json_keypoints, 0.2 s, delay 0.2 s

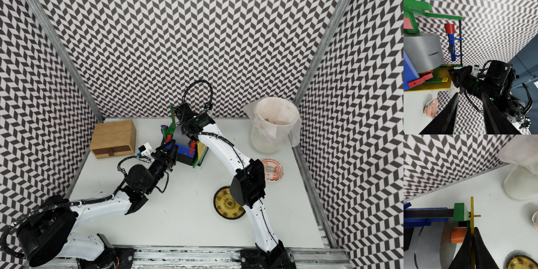R 471 -72 216, 64 -26 -72, -38 -92 -1, 4. L 343 51 274, 86 -48 16, -12 11 99, 40. Camera -103 -68 887, 63 2 -78, 1 -100 -1
{"right": {"points": [394.3, -40.7, 302.7, 475.9, -61.0, 216.3, 466.6, -83.5, 216.2]}, "left": {"points": [239.2, 108.1, 255.1, 339.5, 54.2, 303.4, 346.4, 47.5, 244.3]}}

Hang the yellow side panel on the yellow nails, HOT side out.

{"right": {"points": [394.1, -40.7, 301.5, 478.1, -52.6, 214.3, 463.0, -89.8, 214.1]}, "left": {"points": [239.2, 108.1, 255.2, 339.4, 54.2, 303.7, 346.5, 47.4, 244.3]}}
